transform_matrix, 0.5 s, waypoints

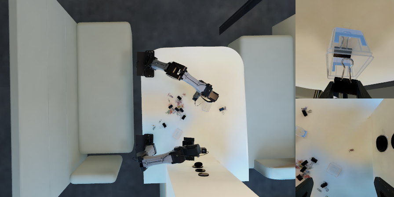R 269 -256 306, 47 -1 -88, 0 -100 2, 92. L 385 161 71, 17 33 -93, -86 50 2, 33. Camera -43 46 2005, 2 0 -100, 100 1 2
right matrix: 0.882 0.003 0.471 0.269 0.012 -1.000 -0.015 -0.256 0.471 0.019 -0.882 0.306; gripper: 0.092
left matrix: -0.474 -0.864 0.168 0.385 -0.800 0.502 0.329 0.161 -0.369 0.021 -0.929 0.071; gripper: 0.033

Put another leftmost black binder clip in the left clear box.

right matrix: 0.882 0.003 0.472 0.269 0.011 -1.000 -0.015 -0.256 0.472 0.018 -0.881 0.306
left matrix: -0.457 -0.872 0.172 0.382 -0.808 0.489 0.330 0.158 -0.372 0.012 -0.928 0.069; gripper: 0.024
